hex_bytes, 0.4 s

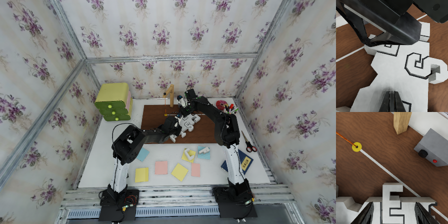R 101 785 650, -31 87 38, 78 0 63, 55. L 62 812 550, 48 57 67, 81 0 -58, 6. Camera 866, -1 77 64, 100 2 0

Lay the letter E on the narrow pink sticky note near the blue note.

86B7EB8A38028028066A6800800800800800800EF3
